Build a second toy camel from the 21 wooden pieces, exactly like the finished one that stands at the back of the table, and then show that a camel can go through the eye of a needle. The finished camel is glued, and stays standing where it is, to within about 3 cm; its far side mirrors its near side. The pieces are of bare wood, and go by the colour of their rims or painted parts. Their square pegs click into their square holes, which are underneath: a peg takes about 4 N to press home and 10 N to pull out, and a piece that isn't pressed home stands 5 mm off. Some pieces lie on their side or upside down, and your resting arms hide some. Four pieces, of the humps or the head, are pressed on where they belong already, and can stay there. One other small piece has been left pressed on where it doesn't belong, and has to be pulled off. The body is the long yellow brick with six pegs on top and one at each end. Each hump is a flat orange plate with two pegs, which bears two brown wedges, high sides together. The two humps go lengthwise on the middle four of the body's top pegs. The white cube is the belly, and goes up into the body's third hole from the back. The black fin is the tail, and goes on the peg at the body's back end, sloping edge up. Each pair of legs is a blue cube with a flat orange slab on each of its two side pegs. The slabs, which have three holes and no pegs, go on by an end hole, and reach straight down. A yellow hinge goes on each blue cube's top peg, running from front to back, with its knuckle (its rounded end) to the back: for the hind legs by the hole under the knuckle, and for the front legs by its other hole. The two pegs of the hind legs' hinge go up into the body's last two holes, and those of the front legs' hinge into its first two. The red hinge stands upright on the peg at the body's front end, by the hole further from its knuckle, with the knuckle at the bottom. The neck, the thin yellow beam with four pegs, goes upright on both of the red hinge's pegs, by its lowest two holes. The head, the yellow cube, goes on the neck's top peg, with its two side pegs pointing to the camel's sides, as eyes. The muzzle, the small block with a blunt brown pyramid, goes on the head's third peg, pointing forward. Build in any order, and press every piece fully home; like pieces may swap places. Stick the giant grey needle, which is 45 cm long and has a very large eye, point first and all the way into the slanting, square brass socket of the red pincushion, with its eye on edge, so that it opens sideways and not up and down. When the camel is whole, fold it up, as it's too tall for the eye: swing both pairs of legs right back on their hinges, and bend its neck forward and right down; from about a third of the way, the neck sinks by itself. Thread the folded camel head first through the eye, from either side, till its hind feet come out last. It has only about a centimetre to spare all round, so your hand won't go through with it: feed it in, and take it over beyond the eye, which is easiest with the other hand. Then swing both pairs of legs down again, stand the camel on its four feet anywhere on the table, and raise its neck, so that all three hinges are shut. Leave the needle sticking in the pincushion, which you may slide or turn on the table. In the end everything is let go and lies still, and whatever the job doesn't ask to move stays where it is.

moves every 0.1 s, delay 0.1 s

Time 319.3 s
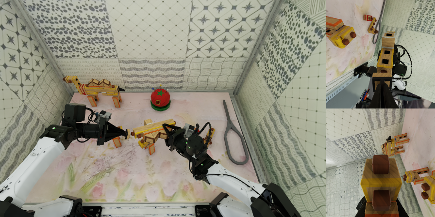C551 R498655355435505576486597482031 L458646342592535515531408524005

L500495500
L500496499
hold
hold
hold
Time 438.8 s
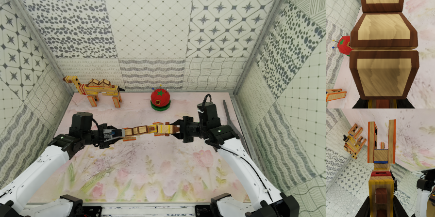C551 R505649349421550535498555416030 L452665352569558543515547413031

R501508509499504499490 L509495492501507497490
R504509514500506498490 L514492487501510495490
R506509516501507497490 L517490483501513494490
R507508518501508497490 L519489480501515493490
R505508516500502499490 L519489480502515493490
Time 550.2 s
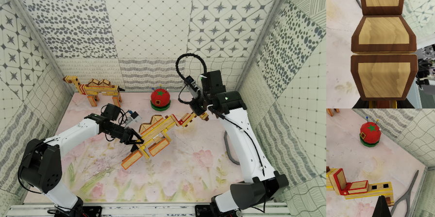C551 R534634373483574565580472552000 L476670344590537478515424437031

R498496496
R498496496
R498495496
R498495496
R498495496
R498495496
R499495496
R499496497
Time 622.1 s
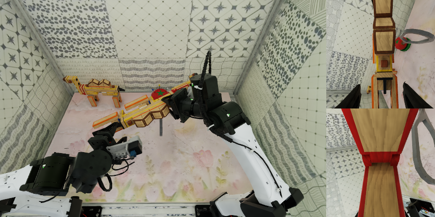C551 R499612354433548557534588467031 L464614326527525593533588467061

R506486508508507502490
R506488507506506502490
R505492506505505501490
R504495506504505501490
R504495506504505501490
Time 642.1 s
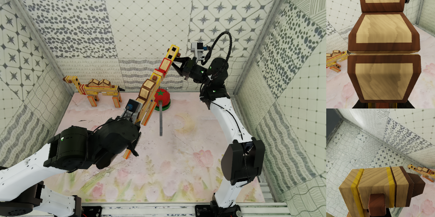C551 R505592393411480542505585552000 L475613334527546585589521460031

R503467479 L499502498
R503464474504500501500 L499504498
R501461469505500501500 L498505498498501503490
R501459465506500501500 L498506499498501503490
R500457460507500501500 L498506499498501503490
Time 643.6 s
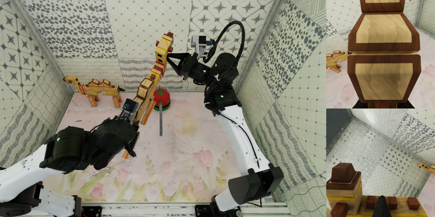C551 R500575373412478542505584554000 L474612334527545585590520461031

R517500499 L502507500498501503490
R520509489 L503507500498501503490
R520514481 L503507500498501503490
R513519469500497502500 L503507500498501503490
R505519460502497503500 L502507500498501503490
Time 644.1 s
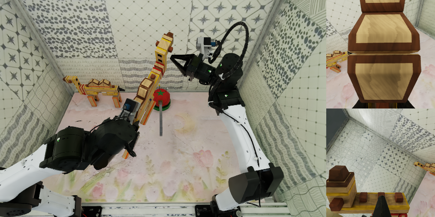C551 R507581374412481544507586551000 L474612334527545585590520461031

R501511464504497503500 L502507500498501503490
R497511466505498503500 L503506500498501503490
R493515467505499503500 L503506500498501502490
R491522467502499503500 L503506501498501502490
R491522467503500502500 L503506501498501502490
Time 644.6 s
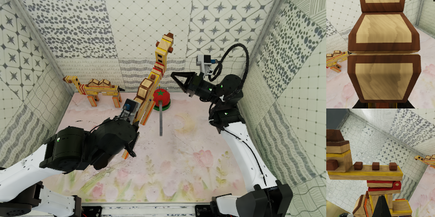C551 R505591362411480541504586550000 L474612334527546585590521461031

R492521468505502502500 L503506500498501502490
R491522469505502502500 L504506500498502502490
R491524470504503502500 L504506500498502502490
R491524472504503502500 L504506500498502502490
R492522475504503501500 L504506499498502502490
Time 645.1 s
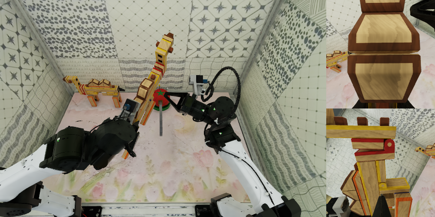C551 R499603350411480540503586551000 L474612334527546585589521461031

R491522476504503501500 L504506499498502502490
R490522477504504501500 L504505499
R493518481504504501500 L504505500
R493515486504504501500 L504505500
R493511490504504502500 L503505500
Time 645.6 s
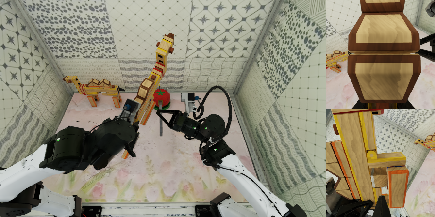C551 R493612342410481540504586551000 L474612334527546585589521460031

R492511489503503502500 L504505500
R492505494503503502500 L503505500
R494499499503503502500 L503505500
R495495502504503502500 L503505500
R494496503503503502500 L503505500
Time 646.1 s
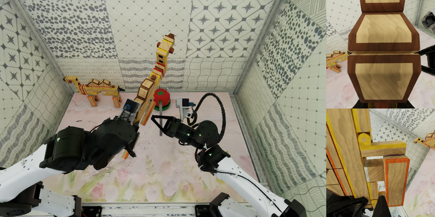C551 R488616340411481541505586551000 L474612334527546585589521460031

R496493501503502502500 L503505500
R497489500504501503500 L503505500
R498486500504501503500 L502504500
R496485501504501503500 L503504500
R498485499504501503500 L504504499
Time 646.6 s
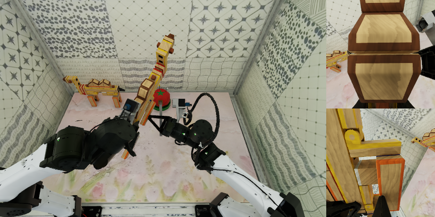C551 R485618342411483542507586550000 L474612334526546585589521460031

R500485498504501504500 L504504499
R501485496504500504500 L506504497
R502485496504500504500 L506504497
R502485496504500504500 L506504497
R502485496504500504500 L506504497
R502485496504500504500 L506504497
R502485496504500504500 L506504497
R502485496504500504500 L506504497
R502486496504500504500 L506504497
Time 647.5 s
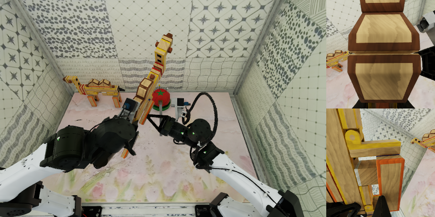C551 R484618342411483543508586550000 L473612335526546585590522461031

R502486496504500503500 L506504498
R502488496504500503500 L505504497
R502490497503500502500 L506504497
R502491497503500502500 L505504497
R502492497 L505504497
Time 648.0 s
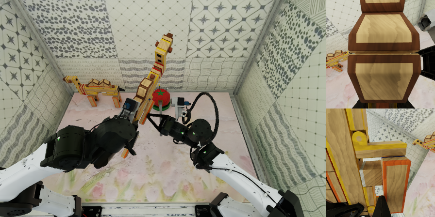C551 R484615342412479542505585553000 L474613334527547584589522460031

R502499498
R501503499 L497497500
R501503499 L496497501
R501503499 L496497501
R501503499 L496497501
R501503499 L496497501
R501503499 L496497501
R501503499 L496497501
R501503499 L497497501
R501503499 L497497501
R501504499 L497497501
R500505500 L497497501
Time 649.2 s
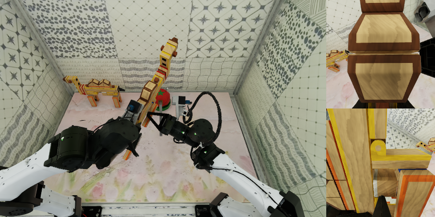C551 R485613341412477542504583555000 L476614334528549583588522458031

R500506501 L497497501
R499506501 L497497501
R499506501 L497497501
R501512505 L497497501
R502518508 L498496501501499499490
R503522512 L498497500
R503525516 L498498500
R504524519 L498498500
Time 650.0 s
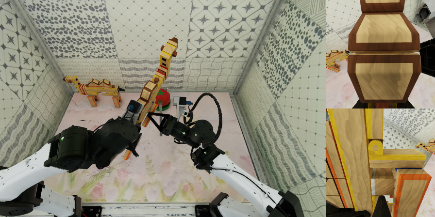C551 R486615343412477542505583555000 L475614334528548583588522458031

R504521519 L498498500
R505519519497499500500 L499499500
R506520521496499500500
R507519522495499499500 L500499499
R508518523495499499500 L500500499500500499490
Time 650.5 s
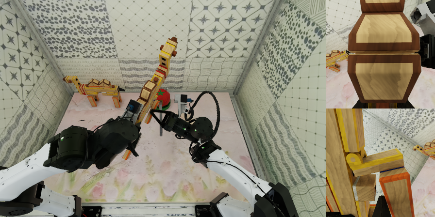C551 R488618350412476542505582558000 L475614334527548583588522459031

R508516524495498499500
R508514525494498499500
R509510526494498499500
R510506525494499499500
R511503525495499500500 L501500498
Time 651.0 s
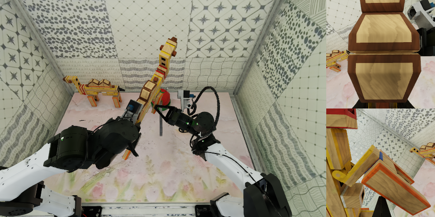C551 R491620357412476541505582557000 L475614334527548584588522459031

R511501525495500500500 L502500498
R514496527495500500500 L502499499
R516493529494500500500 L502500499
R515494527494500500500 L503500498
R513498524494501500500 L502501498
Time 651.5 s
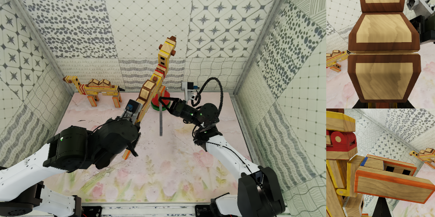C551 R496615364411476540504581559000 L475613334527547584589522460031

R509504519493501500500 L502502498
R507507518492501500500 L502503498
R506508516493502500500 L502503498
R506508515493502500500 L502503497
R503512510493503500500 L503504497498502501490
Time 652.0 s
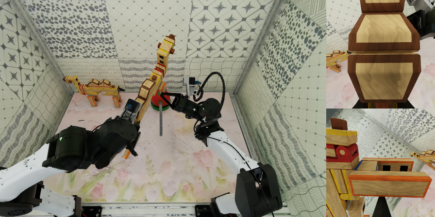C551 R497614366411476538503581559000 L475613334527546584589521460031

R499516504493503500500 L503504497498502501490
R496519499493503500500 L503504497498502501490
R494523494494503500500 L503504497498502501490
R501519491495502500500 L503504498498502501490
R511514492497502500500 L502504498
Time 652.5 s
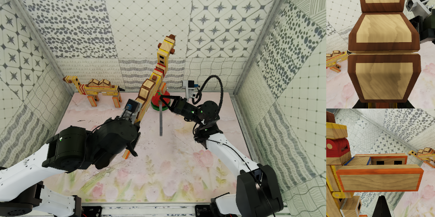C551 R495618364411478540504584555000 L475613334527547584589521460031

R517510488499503502500 L502503498
R519510482499503503500 L502503499
R511510474499505505500 L501503499
R503508469498506507500 L502502499
R495506466498508508500 L502502499
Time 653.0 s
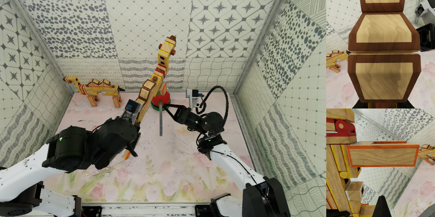C551 R499621354414475543504583556000 L475613334527547584589521459031

R490507465497509508500 L502502499
R495507481497509506500 L502502499
R495511485495512504500 L502502499
R492515484493513503500 L502502499
R493518487492511501500
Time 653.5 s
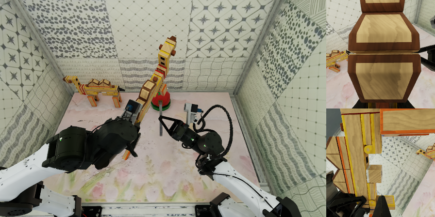C551 R493619338419466547498583556000 L475613334528548583588521458031

R493516486492512500500
R492518487491515498500
R491522489492511497500
R491523488492513495500
R491524489491516494500
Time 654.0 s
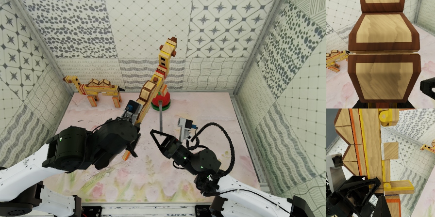C551 R489619328424465555498585553000 L475614333528548583588521458031

R491522489492512494500
R491521488493513493500
R491519488493516492500
R489517487494512492500
R487514486494512491500
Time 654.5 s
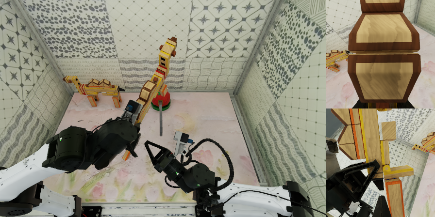C551 R481624314425474561506589546000 L475614333528548583588521458031

R488508487494515492500
R481505479494514491500
R478508480495513489500
R489507494496513492500
R488506501497511493500
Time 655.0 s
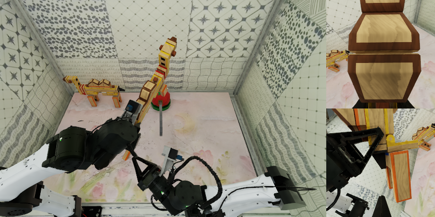C551 R473625306431484571519590539000 L475614333528548583588521458031

R485505503498509493500
R479505500498506492500
R480507503499504493500
R485508507500502494500
R487509509500501495500
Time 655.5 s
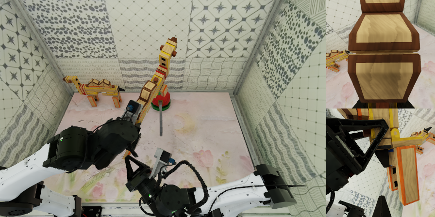C551 R469624306437488577525590535000 L475614333528548583588521458031

R488508509500500496500
R488506508500499497500
R488506506499498497500
R487506506499498497500
R486506507499498497500
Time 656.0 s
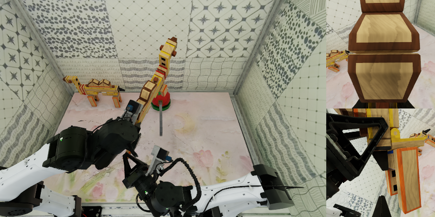C551 R467624309438489578527590534000 L475614333528548583588521458031

R487507506499498497500
R489508503499498497500
R491508502499497498500
R492508501499498498500
R492508501500498498500
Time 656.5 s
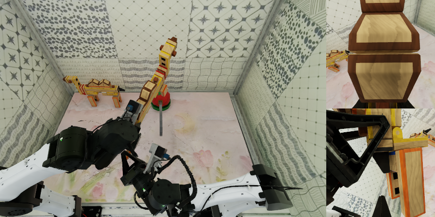C551 R466624310438489578528590534000 L475614333528548583588521458031

R493508501
R493508501500498498500
R493508501
R493508501
R493508502
R493508502
R494507501
R495506501
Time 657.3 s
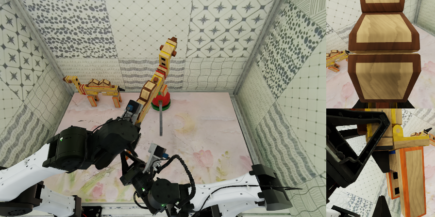C551 R465624311438489577528590535000 L475614333528548583588521458031

R495506501
R495506501
R496506501
R496506501
R496506501
R496506501
R496506501
R496506501
R497505500
R498504500
R499503500
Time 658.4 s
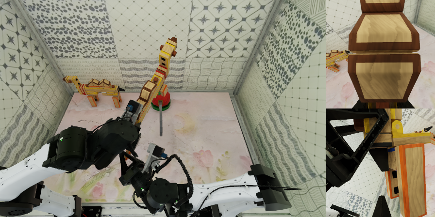C551 R464625311437490577528589535000 L475614333528548583588521458031

R499503500
R499503500
R499509504500500497500 L499499501
R500516508500500495500
R500523512500500495500
R500530513500500496500 L500500500
R501530514
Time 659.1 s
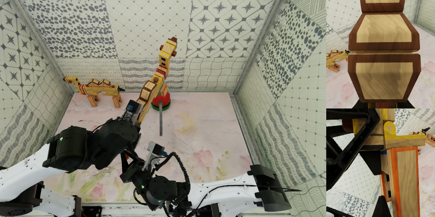C551 R464630314437492577532588535000 L475614333528548583588521458031

R502526514
R504521517
R505518518
R506516520
R507515520
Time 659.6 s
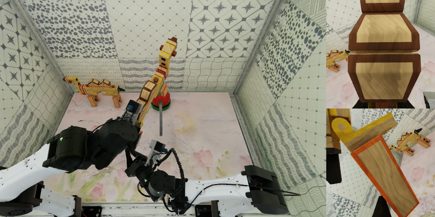C551 R466639322438493578533588534000 L475614333528548583588521458031

R508513521
R509511522
R510508523
R511506523
R512502522
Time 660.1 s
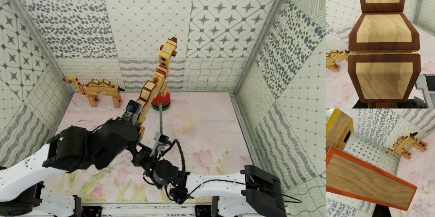C551 R470643333438494578533588534000 L475614333528548583588521458031

R513499522
R515494523
R517490523
R516487518
R512485513
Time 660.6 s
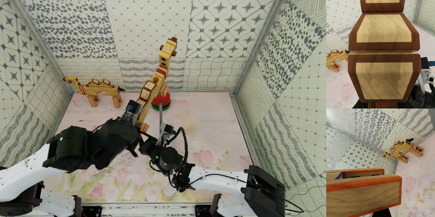C551 R475643344437495577534588533000 L475614333528548583588521458031

R507484506501498502500
R507483506502500503500
R507481505502502505500
R508480505503503505500
R504483499503503506500
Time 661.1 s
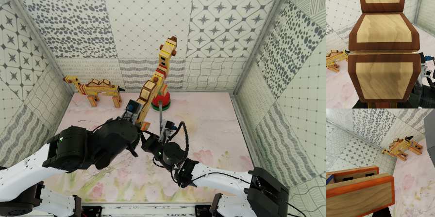C551 R475644344433497575534588534000 L475613334528548583588521458031

R501487494503504506500
R498491488503504506500
R496494486503504506500
R503499485502504504500
R510503486501504502500
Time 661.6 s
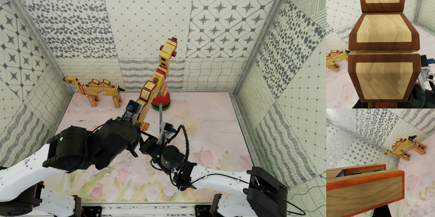C551 R473643340434494575531588535000 L475614333528548583588521458031

R520501483501503501500
R527495478502502503500
R532484483503499505500
R533481490503496506500
R531478499503492506500
